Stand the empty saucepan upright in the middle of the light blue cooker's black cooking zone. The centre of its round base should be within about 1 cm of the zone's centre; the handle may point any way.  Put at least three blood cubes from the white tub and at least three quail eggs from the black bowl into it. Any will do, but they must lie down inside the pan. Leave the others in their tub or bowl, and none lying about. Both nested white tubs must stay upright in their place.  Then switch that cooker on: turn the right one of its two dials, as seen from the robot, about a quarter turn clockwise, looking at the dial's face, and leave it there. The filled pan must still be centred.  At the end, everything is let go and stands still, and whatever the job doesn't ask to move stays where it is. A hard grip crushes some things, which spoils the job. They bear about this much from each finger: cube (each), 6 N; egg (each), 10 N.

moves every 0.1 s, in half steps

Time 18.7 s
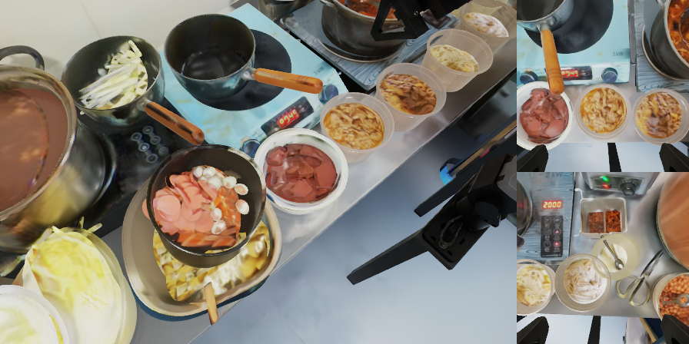C563 R651571431470589534575501566092 L547572346473589537579499562092

L474514505500494500468
L446526509498488499468
L449526512498488499483
L435532512498484499500
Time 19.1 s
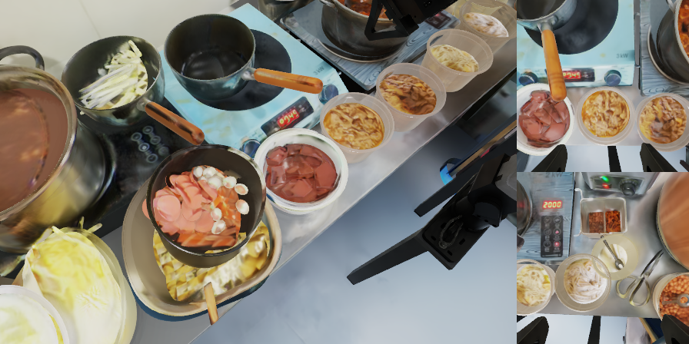C563 R651571431470589534575501566092 L543575347474590534577498564061

L427530513501480502500
L414534512501476502500
L404540515499474502500
L402542515499474502500
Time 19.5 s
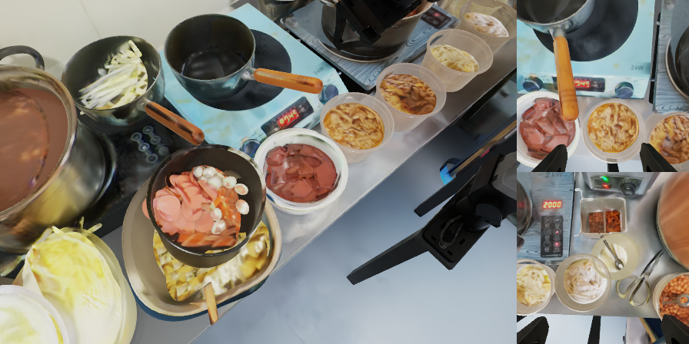C563 R651571431470589534575501566092 L532582350473591531571497570061

L402536515499474504500
L402534515500474506500
L402530515500472508500
L409526516500474508500
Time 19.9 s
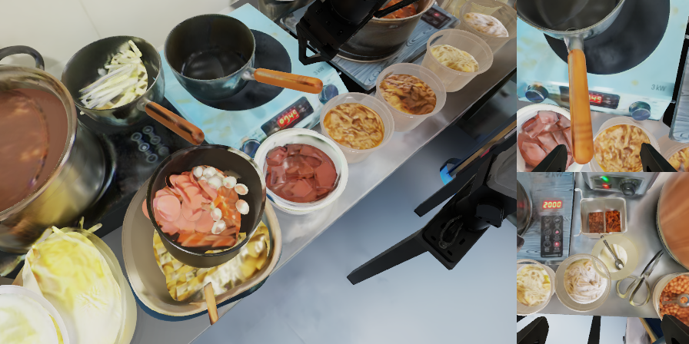C563 R651571431470589534575501566092 L520591352473593525563498577061

L428512510503478510500
L440512509503484510500
L450512508503488510500
L455518509502492508500
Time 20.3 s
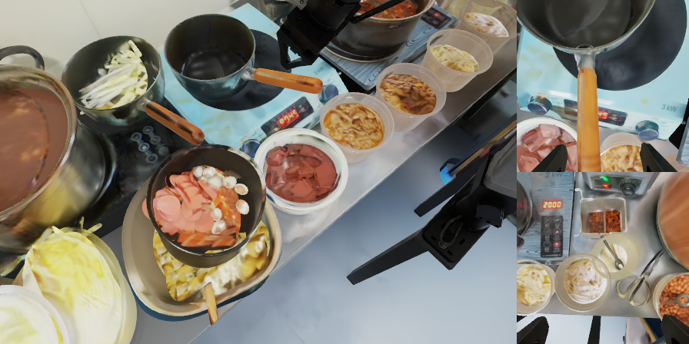C563 R651571431470589534575501566092 L514595355470593524559498581061

L458522506502492506500
L463522502502492506500
L469522501499494504500
L473524499499494502500
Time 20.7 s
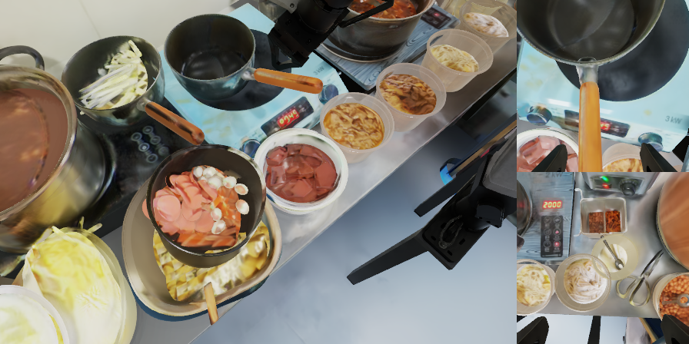C563 R651571431470589534575501566092 L511597356468592525559498581061

L475526499499494502500
L475526499499494502500
L476526496498494501500
L478520496498494501500
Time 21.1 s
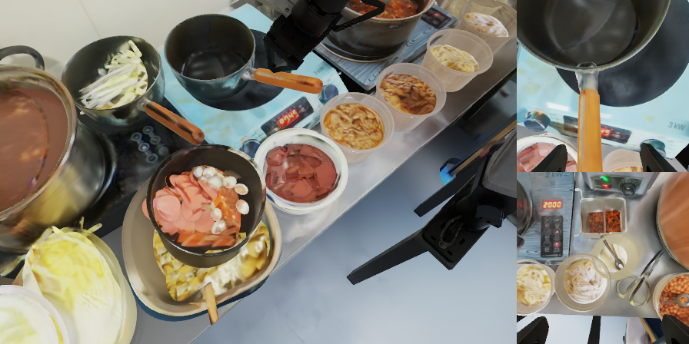C563 R651571431470589534575501566092 L509599357468592525559498581061

L482518495498494501500
L486512494499494502500
L486510494
L488510493
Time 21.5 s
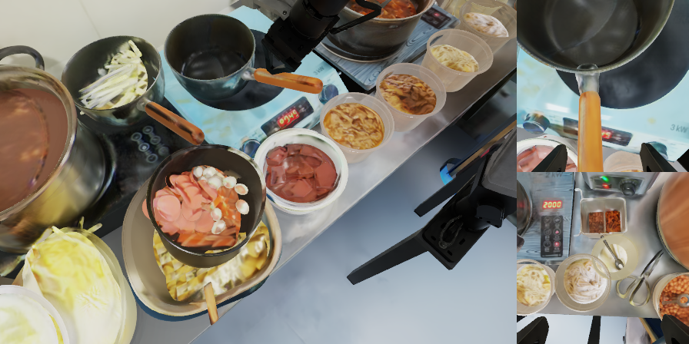C563 R651571431470589534575501566092 L508600357468592525559499581061

L488508493
L490508493
L492508494
L495506497
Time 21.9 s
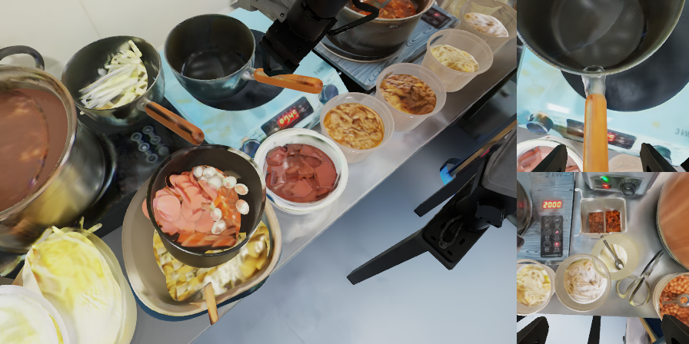C563 R651571431470589534575501566092 L507601356467591524557500582061

L498504499
hold
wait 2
L492522500
L483540499
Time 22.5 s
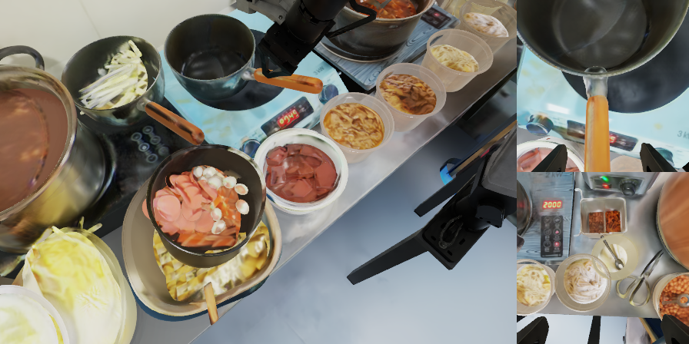C563 R651571431470589534575501566092 L506603356467591523556500583061

L483538499
L481534506
L481524512503502503500
L481524514
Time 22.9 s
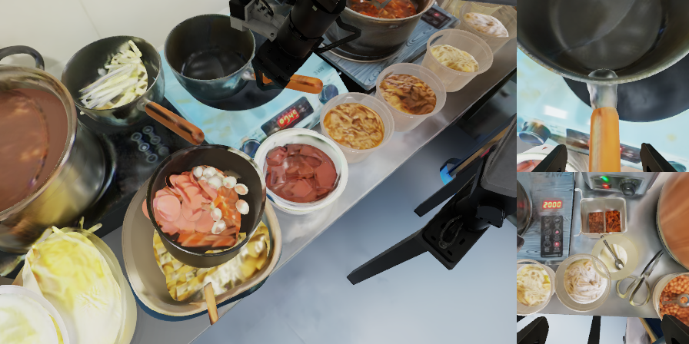C563 R651571431470589534575501566092 L504609356467592522555500583061

L486518510
L488516510
L490510509
L490512509
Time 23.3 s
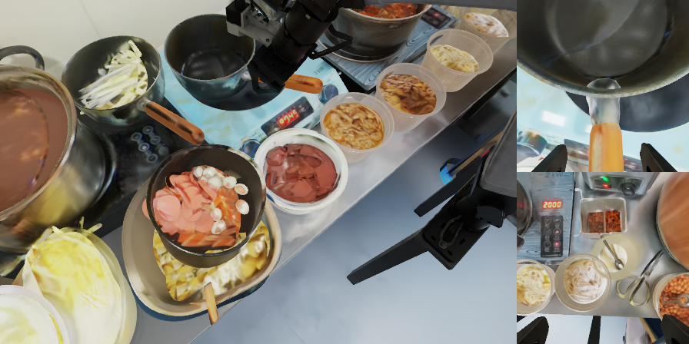C563 R651571431470589534575501566092 L502612357467592522555500583061

L492516509
L492516509
L494516508
L494510508
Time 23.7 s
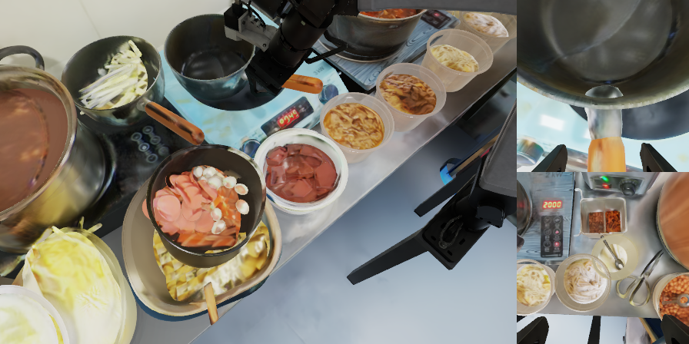C563 R651571431470589534575501566092 L501615357467592522555500583061

L495506505
L497502505
L499500504
hold
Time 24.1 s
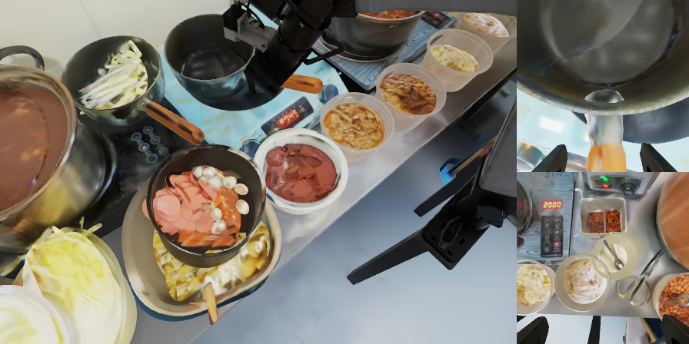C563 R651571431470589534575501566092 L501616358466591523555500583061

hold
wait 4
L502500501500502500460
L501500502500500500460
L501500502500500500460
